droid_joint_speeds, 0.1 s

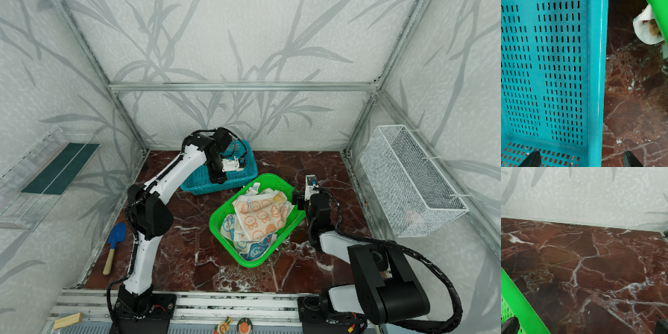R joints 9 83 23 42 12 -3, 391 -274 138, 96 -5 -29, -1 -99 11, 92. L joints -28 129 132 -77 -6 50, 443 86 154, 26 -3 -97, -94 -23 -25, 56. Camera -68 -66 820, 64 3 -77, 2 -100 -2

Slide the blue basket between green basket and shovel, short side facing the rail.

[0.00, 0.00, 0.00, 0.00, 0.00, 0.00, 0.00, 0.02, -0.04, -0.51, 0.46, 0.00, 0.01, 0.40]
